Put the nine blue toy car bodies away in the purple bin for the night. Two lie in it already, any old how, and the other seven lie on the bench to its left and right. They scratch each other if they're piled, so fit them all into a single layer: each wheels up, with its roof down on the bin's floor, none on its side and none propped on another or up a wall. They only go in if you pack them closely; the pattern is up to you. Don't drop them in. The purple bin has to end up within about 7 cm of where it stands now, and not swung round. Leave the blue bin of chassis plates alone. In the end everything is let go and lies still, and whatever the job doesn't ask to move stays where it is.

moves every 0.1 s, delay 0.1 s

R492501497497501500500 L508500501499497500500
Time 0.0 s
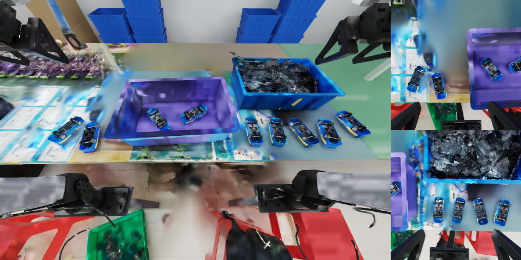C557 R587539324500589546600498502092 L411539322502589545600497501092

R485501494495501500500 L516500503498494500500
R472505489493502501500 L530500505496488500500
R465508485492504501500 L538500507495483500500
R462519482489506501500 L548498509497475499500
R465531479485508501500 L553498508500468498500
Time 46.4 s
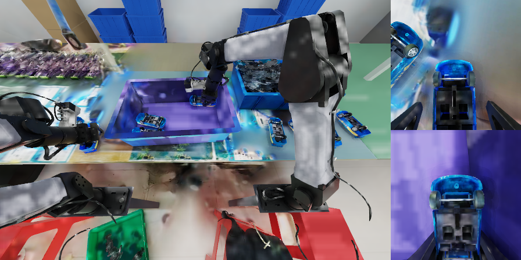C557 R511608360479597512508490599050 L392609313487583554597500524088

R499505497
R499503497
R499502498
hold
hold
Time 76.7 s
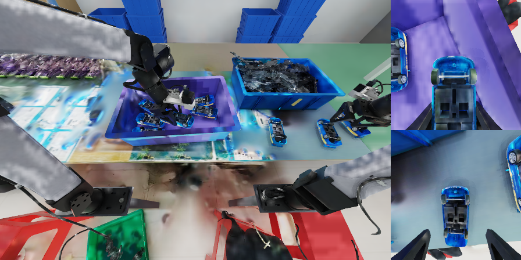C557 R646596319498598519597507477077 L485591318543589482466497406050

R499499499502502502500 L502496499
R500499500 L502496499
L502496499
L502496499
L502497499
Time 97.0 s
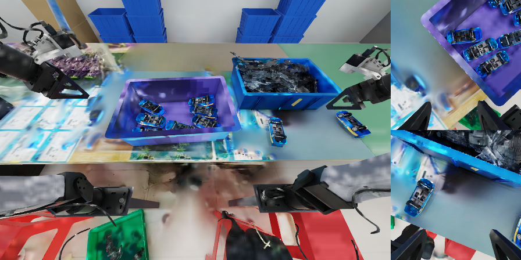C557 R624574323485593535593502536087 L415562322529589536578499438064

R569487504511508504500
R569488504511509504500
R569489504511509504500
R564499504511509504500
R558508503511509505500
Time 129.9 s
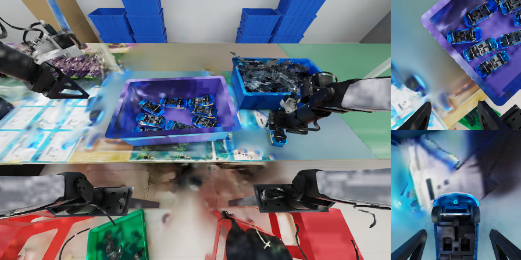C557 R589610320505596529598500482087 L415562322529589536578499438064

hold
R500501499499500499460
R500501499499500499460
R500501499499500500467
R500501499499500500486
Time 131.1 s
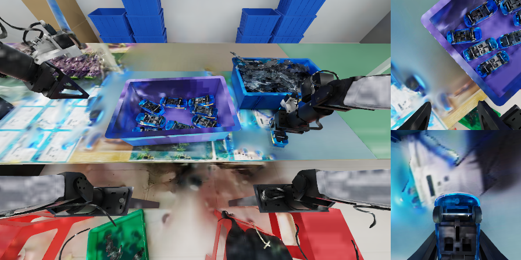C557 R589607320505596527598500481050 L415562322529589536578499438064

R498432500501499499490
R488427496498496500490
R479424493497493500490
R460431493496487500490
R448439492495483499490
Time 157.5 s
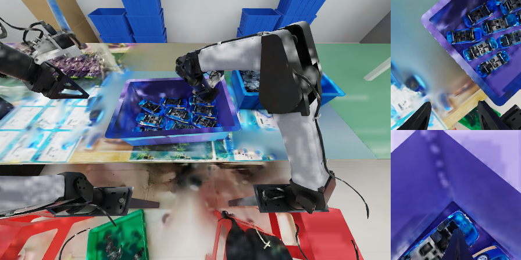C557 R521604360540582540573497432000 L415562322529589536578499438064

R500497500
R500498500
hold
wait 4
R500497499
R500497499
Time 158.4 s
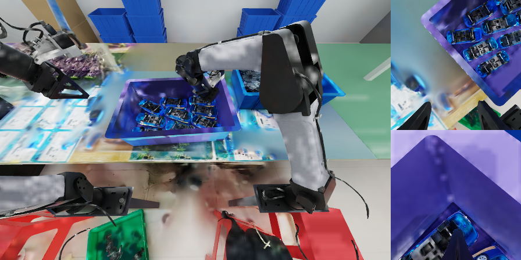C557 R521603361541582541573498432000 L415562322529589536578499438064

R500496499
R500496499
R500495499
R499494500
R499487500
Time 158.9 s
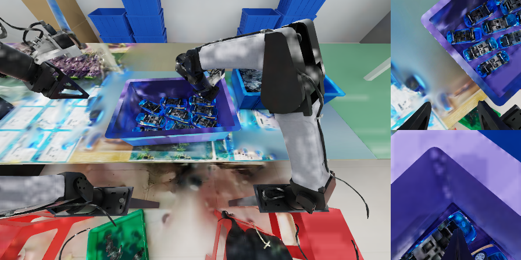C557 R521602361541582541573498432000 L415562322529589536578499438064

R499480500
R500466499
R501456498
R500441495500498500500
R501433491500497500500
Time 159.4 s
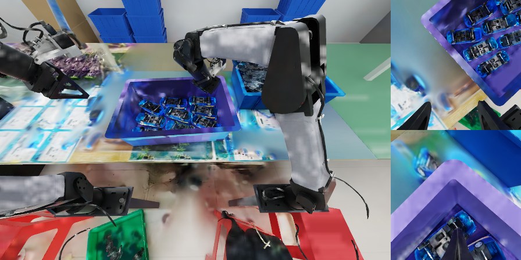C557 R519590363539582543573501432000 L415562322529589536578499438064

R496428478499490500540
R489428468498483500540
R477444452494471498540
R467458443491462498525
R462483440486458496518
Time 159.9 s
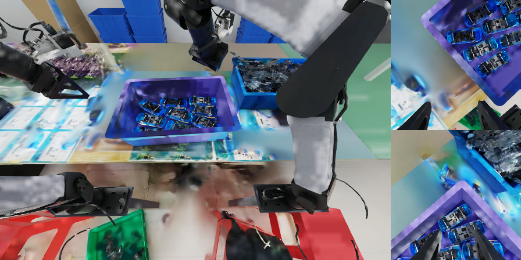C557 R515559355528580553583509444052 L415562322529589536578499438064

R460503442483457494506
R461517451484461493500
R464523457485465494500
R469520466488471497500
R473514473491476500500
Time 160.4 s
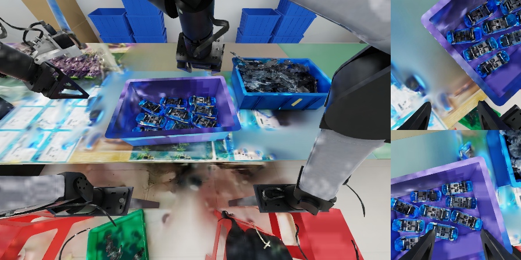C557 R504554335510586551599497485063 L415562322529589536578499438064

R478510484494484503500
R481509491496489504500
R483511496496493503500
R484512497496495503500
R484512497496495503500
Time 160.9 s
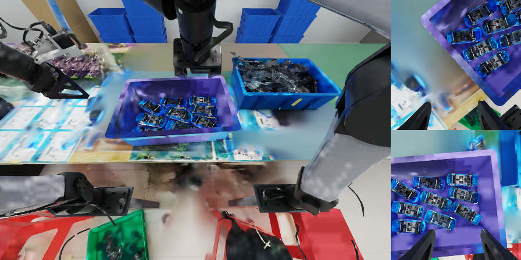C557 R502554330505587548600495499063 L415562322529589536578499438064

R485512497497495503500
R485511497497496503500
R485512497497496503500
R485511497497496503500
R485511497497496503500
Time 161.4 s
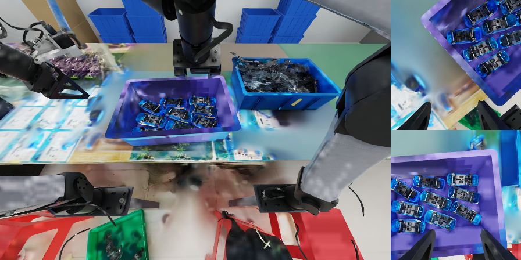C557 R502554330505587548600495499063 L415562322529589536578499438064

R485511497497496503500
R485511497497496503500
R485511498497496503500
R487510498497496503500
R491509499497497502500
R493508499498498501500
R494507499
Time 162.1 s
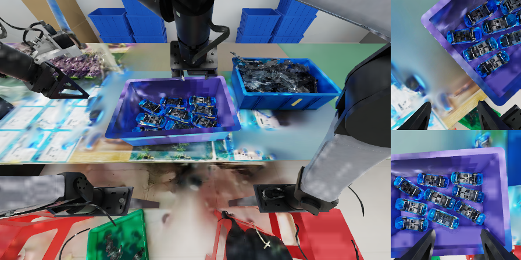C557 R499555330501588547600498502063 L415562322529589536578499438064

R495507500
R495506500
R496506499
R496506499
R496506499
R496506499
R496506500
R496505500
R496504500
R496505500
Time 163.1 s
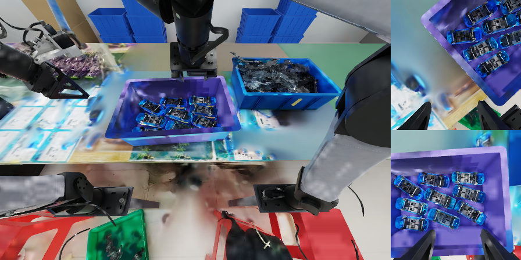C557 R499556330501588547600498502063 L415562322529589536578499438064

R496504500
R496504500
R496505500
R497504500
R496504500
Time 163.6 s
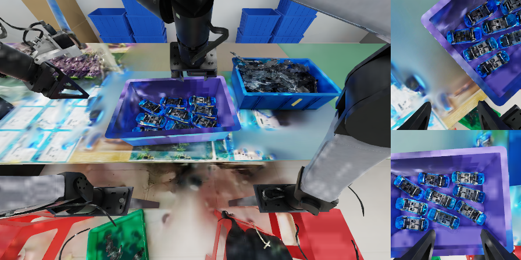C557 R499556330501588547600498502063 L415562322529589536578499438064

R496505500
R497504500
R497505500
R496505500
R497505500
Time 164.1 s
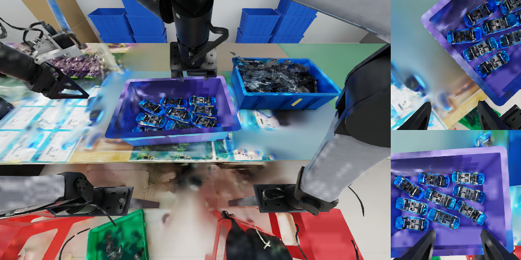C557 R499556330501588547600498502063 L415562322529589536578499438064

done
